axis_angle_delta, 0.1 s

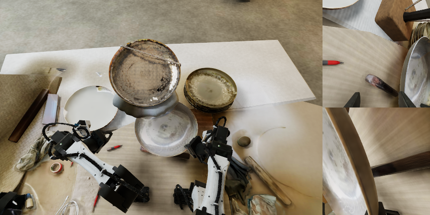R 194 -108 156, 37 54 -76, -51 -56 -65, 5. L 207 256 201, 64 -39 -66, 35 -61 71, 45. Camera -102 7 986, 52 1 -85, 5 -100 1

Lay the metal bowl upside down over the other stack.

right position: 1.2 0.9 2.1; rotation: 0.50 -0.82 0.27 7.3; gripper: 0.0
left position: -1.9 -0.6 -1.5; rotation: -0.25 0.97 0.01 7.8; gripper: 4.5
